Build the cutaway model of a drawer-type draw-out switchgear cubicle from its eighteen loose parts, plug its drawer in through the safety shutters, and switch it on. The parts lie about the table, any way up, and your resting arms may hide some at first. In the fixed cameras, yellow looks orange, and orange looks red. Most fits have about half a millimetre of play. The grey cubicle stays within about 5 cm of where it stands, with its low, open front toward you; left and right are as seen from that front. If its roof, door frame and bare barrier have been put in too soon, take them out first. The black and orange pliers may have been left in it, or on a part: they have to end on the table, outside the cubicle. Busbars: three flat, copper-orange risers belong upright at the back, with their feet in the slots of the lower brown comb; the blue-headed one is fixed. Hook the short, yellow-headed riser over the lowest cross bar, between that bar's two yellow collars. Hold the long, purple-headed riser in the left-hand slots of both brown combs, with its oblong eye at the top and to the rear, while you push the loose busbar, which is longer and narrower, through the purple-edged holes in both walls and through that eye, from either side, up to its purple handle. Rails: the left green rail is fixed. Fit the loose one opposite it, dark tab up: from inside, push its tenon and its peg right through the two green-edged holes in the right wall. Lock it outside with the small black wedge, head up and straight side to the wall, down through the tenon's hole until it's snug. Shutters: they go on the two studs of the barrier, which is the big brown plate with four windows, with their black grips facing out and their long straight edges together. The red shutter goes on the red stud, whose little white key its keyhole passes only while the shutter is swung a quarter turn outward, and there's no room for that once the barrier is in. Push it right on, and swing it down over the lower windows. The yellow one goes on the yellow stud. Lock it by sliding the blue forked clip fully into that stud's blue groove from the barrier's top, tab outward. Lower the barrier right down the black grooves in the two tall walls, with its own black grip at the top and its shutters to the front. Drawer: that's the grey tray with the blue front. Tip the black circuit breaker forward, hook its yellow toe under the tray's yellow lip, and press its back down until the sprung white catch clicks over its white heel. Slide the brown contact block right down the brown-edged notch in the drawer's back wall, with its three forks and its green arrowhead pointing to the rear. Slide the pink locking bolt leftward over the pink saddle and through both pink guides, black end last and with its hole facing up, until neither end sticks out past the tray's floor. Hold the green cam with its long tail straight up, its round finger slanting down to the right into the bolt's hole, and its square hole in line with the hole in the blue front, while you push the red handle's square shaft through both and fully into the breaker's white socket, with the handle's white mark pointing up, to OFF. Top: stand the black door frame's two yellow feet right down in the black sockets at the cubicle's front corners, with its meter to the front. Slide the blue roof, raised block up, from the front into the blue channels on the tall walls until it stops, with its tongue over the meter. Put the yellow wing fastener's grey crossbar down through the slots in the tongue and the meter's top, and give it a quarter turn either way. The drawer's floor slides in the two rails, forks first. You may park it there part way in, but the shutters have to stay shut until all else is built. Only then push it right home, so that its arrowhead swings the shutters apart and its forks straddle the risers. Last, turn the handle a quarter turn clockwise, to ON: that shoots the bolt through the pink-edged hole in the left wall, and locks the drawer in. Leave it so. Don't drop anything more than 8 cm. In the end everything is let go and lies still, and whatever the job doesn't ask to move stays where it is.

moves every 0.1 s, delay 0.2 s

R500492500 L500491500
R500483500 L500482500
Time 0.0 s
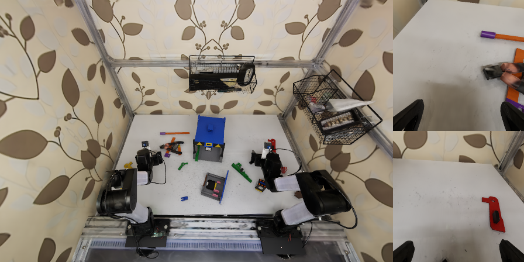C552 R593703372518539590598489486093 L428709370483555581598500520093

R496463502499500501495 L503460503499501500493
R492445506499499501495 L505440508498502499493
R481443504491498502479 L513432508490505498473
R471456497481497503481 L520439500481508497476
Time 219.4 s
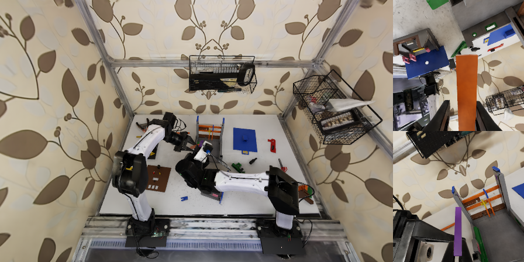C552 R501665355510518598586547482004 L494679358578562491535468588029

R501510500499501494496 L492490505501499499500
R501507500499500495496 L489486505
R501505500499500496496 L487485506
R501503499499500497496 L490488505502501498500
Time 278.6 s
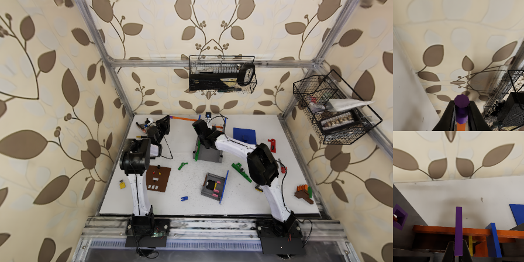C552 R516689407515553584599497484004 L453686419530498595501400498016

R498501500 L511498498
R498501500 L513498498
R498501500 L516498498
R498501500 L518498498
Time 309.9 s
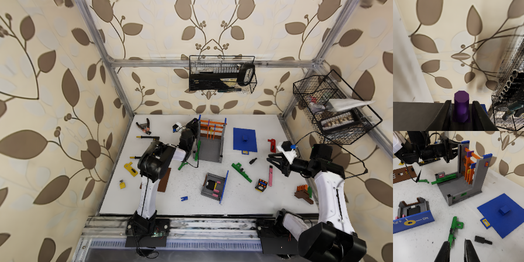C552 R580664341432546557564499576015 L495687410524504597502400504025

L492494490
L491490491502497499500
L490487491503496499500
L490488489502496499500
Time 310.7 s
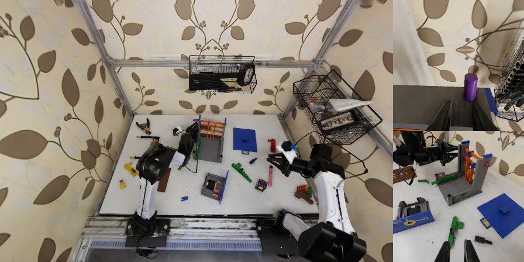C552 R580664341432546557564499576015 L495688405527506596503400505025

L489491498502495499500
L489491498502495499500
L489492498502495499500
L490492498502496499500
L492494500501496499500
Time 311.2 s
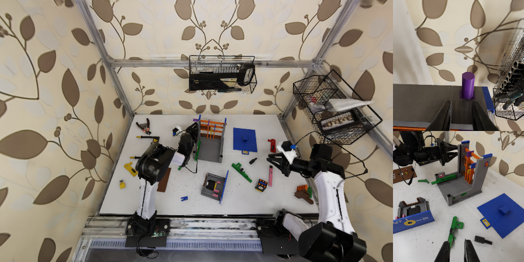C552 R580664341432546557564499576015 L495687404526505596502400505025

L494497500
L496500501
L498501501
hold
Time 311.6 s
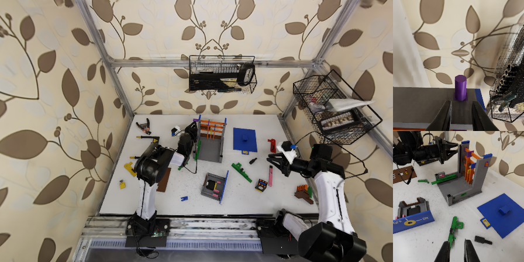C552 R580664341432546557564499576015 L493685404523503597501400503025

hold
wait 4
L496497497499501502500
L493492495499501503500
L483478483498503506500
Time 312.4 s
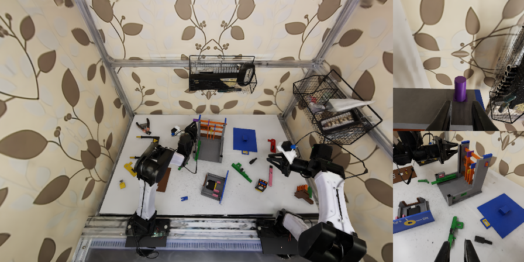C552 R580664341432546557564499576015 L493685404523503597501400503025

L475467475497504510500
L474469468496506513500
L480476466495508515500
L490496471492509515500
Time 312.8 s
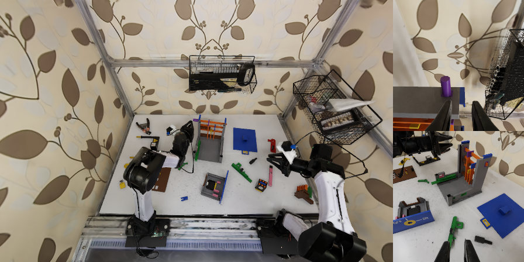C552 R580664341432546557564499576015 L485672397523503597505400502025

L513520482488511520500
L532532491486513524500
L544539497486514526500
L551533499489516526500
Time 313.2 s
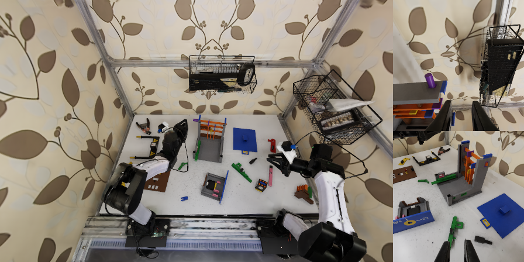C552 R580664341432546557564499576015 L483668389528511595520402506025

L537527501492512520500
L534530499492511521500
L536530497493512523500
L531524499494510518500
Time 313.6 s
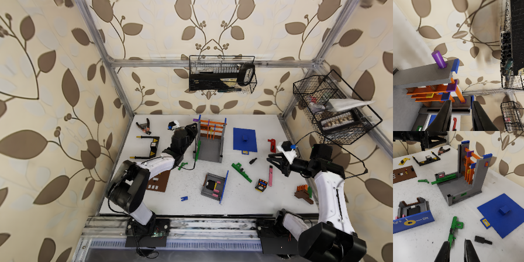C552 R580664341432546557564499576015 L494672388537524590539408509025

L533525497495511519505
L534527495494512521505
L540529492494515524500
L545530487494517526500
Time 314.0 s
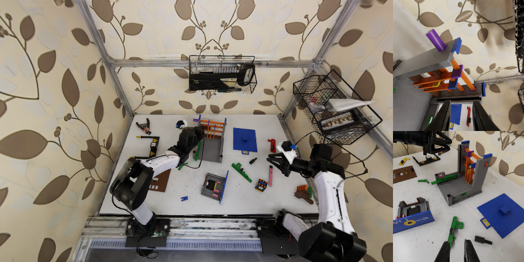C552 R580664341432546557564499576015 L504676387541534585554416507029

L542532484495518526500
L539534483495518527500
L537535481495518527500
L537533479495518527500
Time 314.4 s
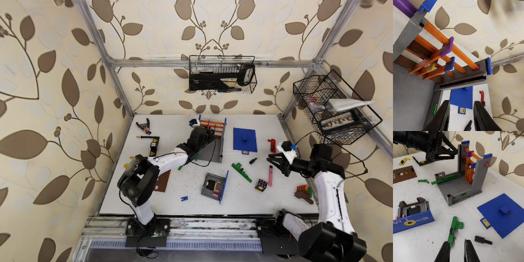C552 R580664341432546557564499576015 L518679383546545576571430498029

L535532476496519526500
L532532475497519526500
L529533474497519526500
L528533473497519526500
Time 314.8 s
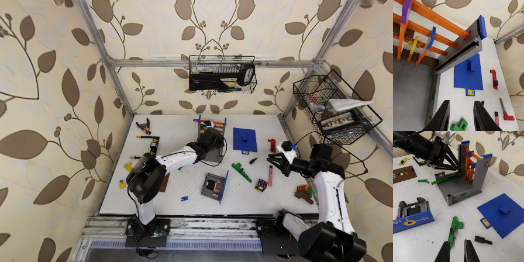C552 R580664341432546557564499576015 L530683377549557566583446485029

L526532471497520525500
L524531470498520525500
L521531468498520525500
L521531467499521525500
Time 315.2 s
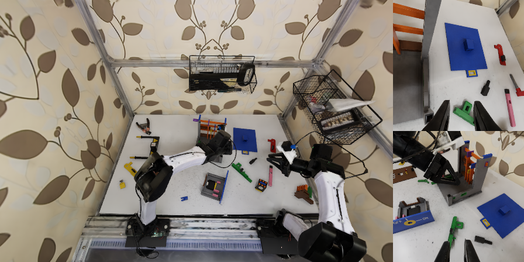C552 R580664341432546557564499576015 L540687368548567556588464468029

L518530466499521525500
L516530466499521524500
L513529466499521524500
L512529466499521524500
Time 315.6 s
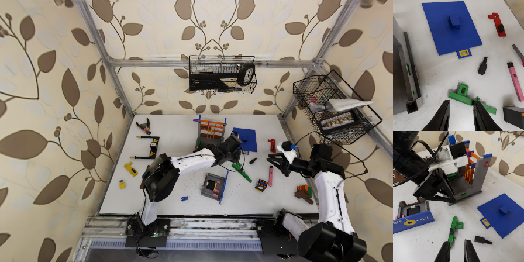C552 R580664341432546557564499576015 L549691358546576546584480449029

L506525476499515519500
L504525478499514518500
L501526480500513517500
L504525481500513516500
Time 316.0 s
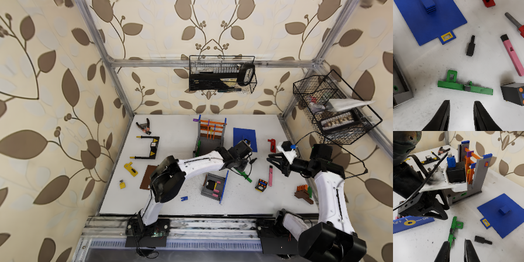C552 R580664341432546557564499576015 L554693349542582538575493434029

L502522485500510513500
L502523494499506510500
L500523502499503507500
L502524505499501506500
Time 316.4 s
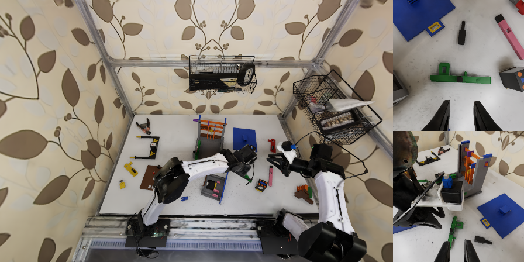C552 R580664341432546557564499576015 L556696345538586535568499427029

L502524505499501505500
L504522505499501504500
L504519506500500503500
L505518507
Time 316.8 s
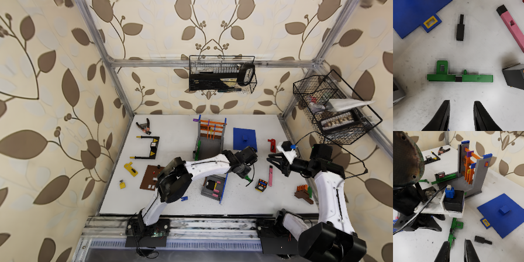C552 R580664341433546557564499576015 L556700345536587534567501426029

L505516507
L504514507
L503513506
L503512506
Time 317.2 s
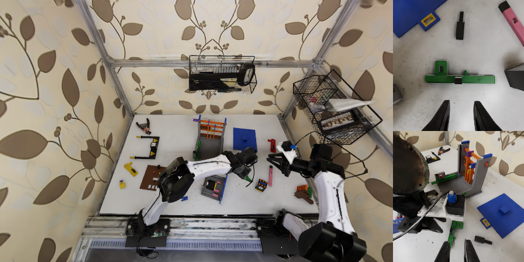C552 R580664341433546557564499576015 L557702345535587534567501426029

L503511506
L501510505
L499506503
L499502502
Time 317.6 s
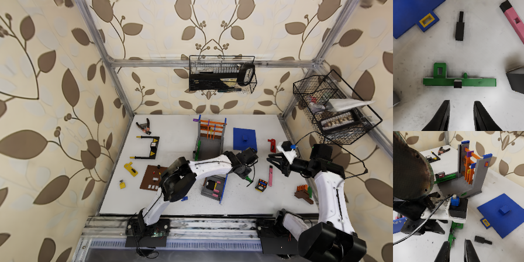C552 R580664341433546557564499576015 L558705346535588533567502426029

hold
hold
hold
hold
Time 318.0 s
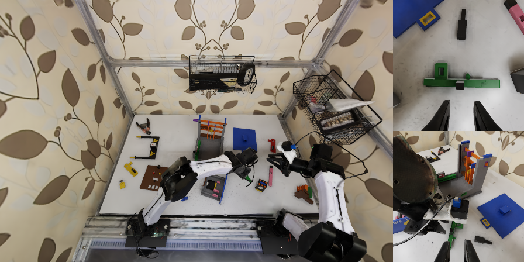C552 R580664341433546557564499576015 L558705347534588534567502426029

hold
L503507503
L505514506
L507519508
L506519507
L506514506
L508508505
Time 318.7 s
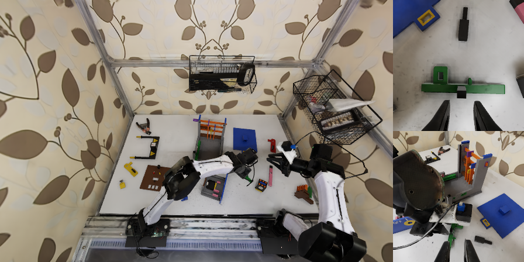C552 R580664341433546557564499576015 L559711349533588534568503426029

L508505504
L507505503
L505507502
L505508502
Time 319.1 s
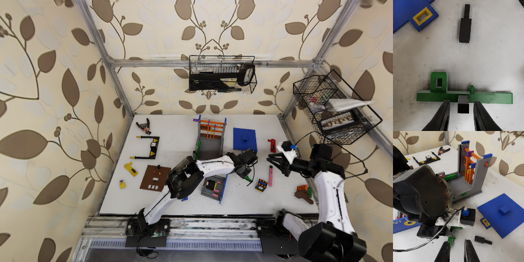C552 R580664341433546557564499576015 L560713350533588534568503426029

L504506502
L504504502
L503502500
L503501500
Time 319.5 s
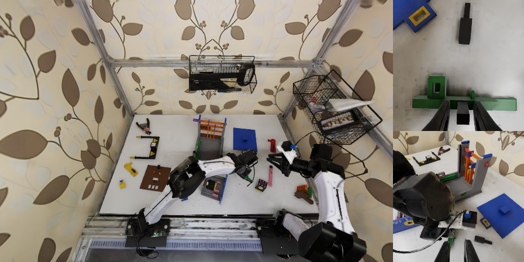C552 R580664341433546557564499576015 L561716351533588534568503426029

L502501499500501499470
L502501499500501499470
L501501499500501499489
L500501498499501500489
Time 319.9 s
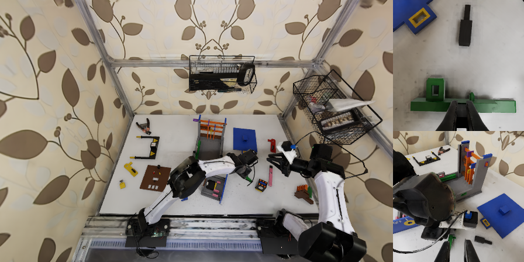C552 R580664341433546557564499576015 L562715352534588535568503426011

L500502498499500500489
L500502498
L499502498
L499502498
L499502498
L500502498
L499502498
L499502498
L499502499
L499501499
hold
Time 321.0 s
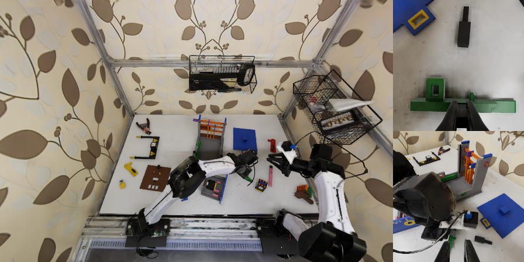C552 R580664341433546557564499576015 L562716351534588534568503426012

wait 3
L499495499
L499489499
L499476500
L499463500500501500490
L488445502500509503490
L478431505500516504490
L465422506500522506490
L471433505501518503490
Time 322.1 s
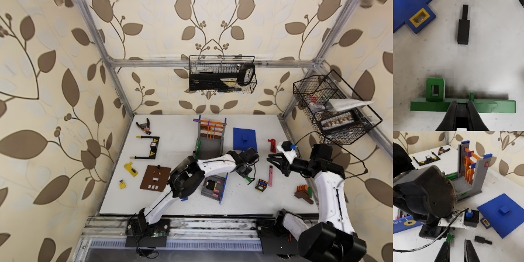C552 R580664341433546557564499576015 L560710351531590530564504423012

L468435501500521503490
L467451501499523504490
L463459505498526505490
L468464507499523503490
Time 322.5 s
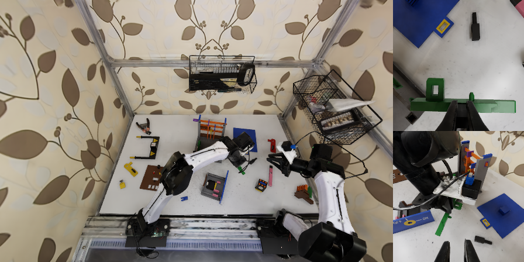C552 R580664341433546557564499576015 L550695356531592524551505414012

L466467512499523500490
L467470513499524498490
L471474511499524498490
L470473513500524496490
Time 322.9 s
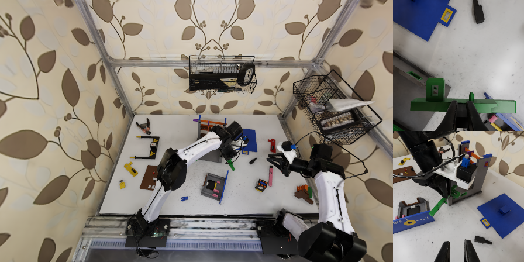C552 R580664341433546557564499576015 L539692362530594514534503406012

L470475512500525494490
L471481509498524495490
L469482509499524493490
L469483509499525492490
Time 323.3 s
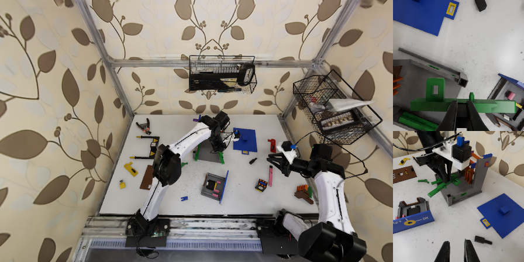C552 R580664341433546557564499576015 L529687370535593508517502401012

L472486504499524492490
L481501506499522492490
L490516506499520491490
L497522505499517492490
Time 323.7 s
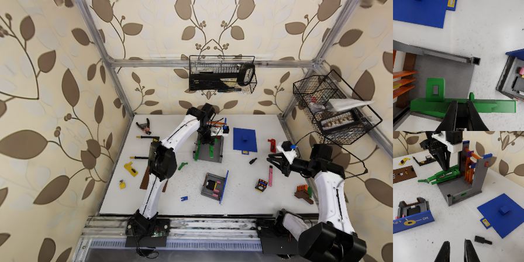C552 R580664341433546557564499576015 L518684377541591502500503400012

L504530503499513493490
L509532502500510494490
L512531503501507494490
L512525504502505494490
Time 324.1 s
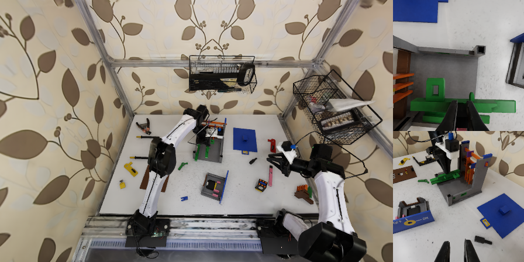C552 R580664341433546557564499576015 L516695379543590495489500401012

L512520503502505494490
L512515501502504495490
L512512500501504495490
L510510499500504495490
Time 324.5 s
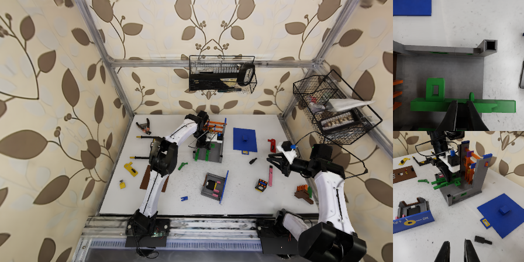C552 R580664341433546557564499576015 L518704380544590496487502401012

L508506498500503496490
L510503496499503496490
L512500495499503497490
L515499494499503497490
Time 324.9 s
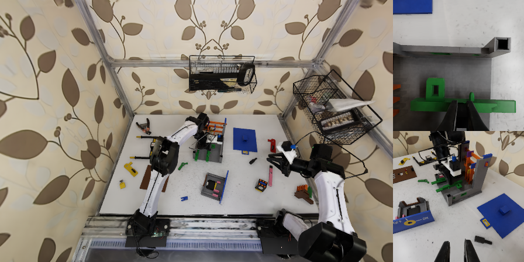C552 R580664341433546558564499576015 L518708381545589497486503401012

L516498493499503497490
L516496495499502497490
L512494497499501497490
L509493498499501497490
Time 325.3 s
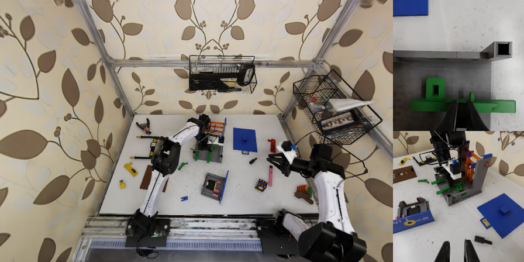C552 R580664341433546558564499576015 L521710380545589495484503401012

L508492499500501497490
L508491499500501497490
L508491499500501497490
L507491499500501497490
L506493498499501497490
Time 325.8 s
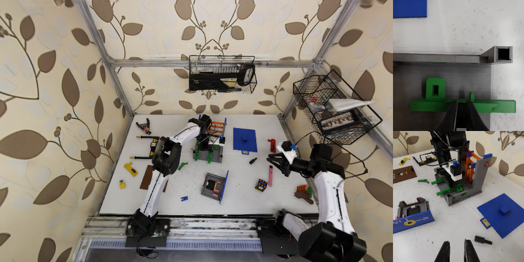C552 R580664341433546558564499576015 L521710380545589496485503401012

L504496497
L502498497
L501499497
L500501497
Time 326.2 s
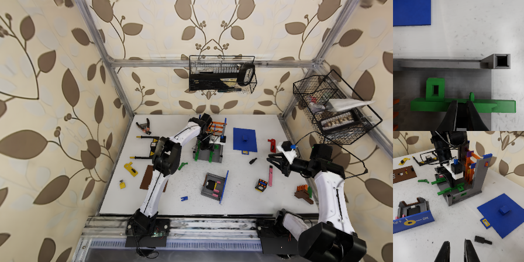C552 R580664341433546558564499576015 L523708380547588496484504401012

L500501498
hold
hold
hold
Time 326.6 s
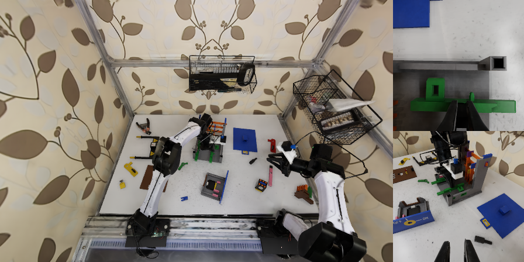C552 R580664341433546558564499576015 L523708379547588494484502401012

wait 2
L501501499
L503501498501500501490
L505501498
L506501498
L504501500
L502501502
L500501504
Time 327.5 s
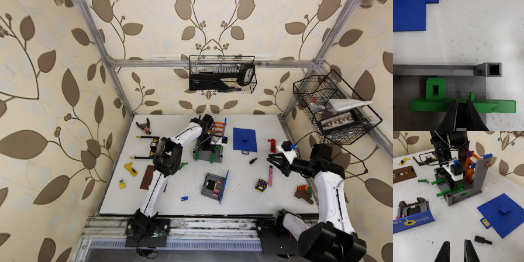C552 R580664341433546558564499576015 L525708378547588493483501401012

L500501504
L501501504
L501500504
L501500504
L501500504
L501500505
L502500505
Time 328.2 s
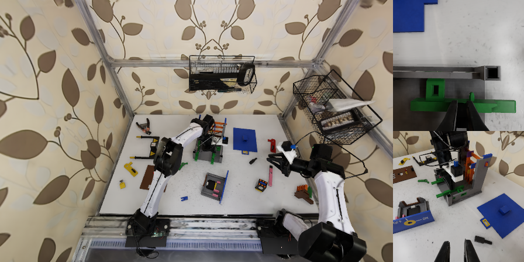C552 R580664341433546558564499576015 L526708378547588493484501401012

L502500504
L502500503
L501500502
L501500502
L501500501
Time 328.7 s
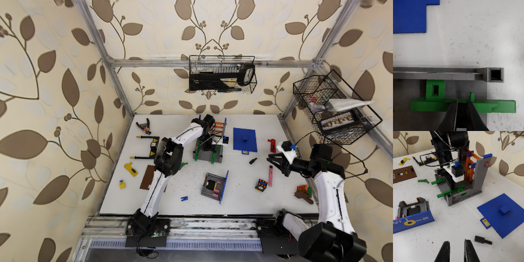C552 R580664341433546558564499576015 L526708378547588494484502401012

L501500501
L504500500
L507500500
L508500500
